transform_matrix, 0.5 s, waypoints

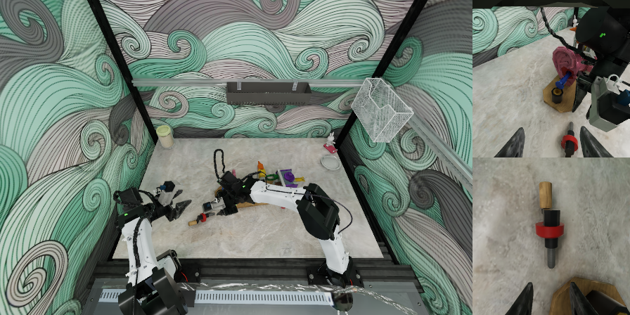R 242 154 63, -1 57 -82, 90 37 24, 37. L 232 273 194, 66 -66 -36, -71 -71 0, 59. Camera -132 66 861, 65 1 -76, 1 -100 0
right matrix: -0.444 0.896 -0.015 0.242 0.731 0.371 0.572 0.154 0.518 0.243 -0.820 0.063; gripper: 0.037
left matrix: 0.254 -0.707 0.661 0.232 -0.251 -0.708 -0.661 0.273 0.934 0.002 -0.357 0.194; gripper: 0.059

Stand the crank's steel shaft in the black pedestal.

right matrix: -0.438 0.899 -0.019 0.242 0.730 0.368 0.576 0.184 0.524 0.238 -0.818 0.019
left matrix: 0.253 -0.707 0.660 0.232 -0.251 -0.707 -0.661 0.273 0.934 0.001 -0.356 0.194; gripper: 0.060
